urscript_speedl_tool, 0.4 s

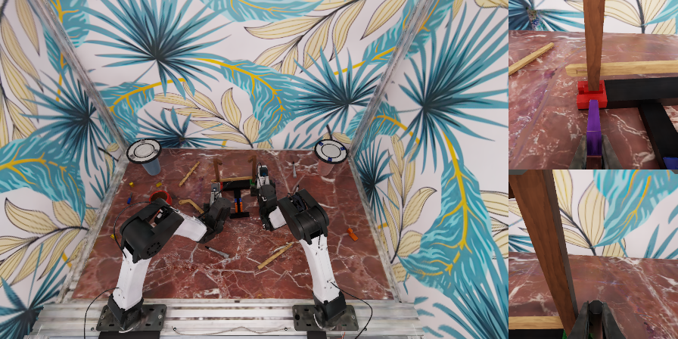R 42 830 635, -13 11 99, 99 0 13, 13. L -136 873 543, -7 42 91, 100 1 7, 13. Camera 911, 2 78 63, 100 -2 0

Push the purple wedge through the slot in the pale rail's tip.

speedl(in_tool([0.000, 0.000, 0.000, 0.00, 0.00, 0.00]), a=5) # right
rq_move(255) # right
speedl(in_tool([0.029, 0.010, -0.012, 0.09, 0.01, 0.00]), a=5) # left
rq_move(255) # left
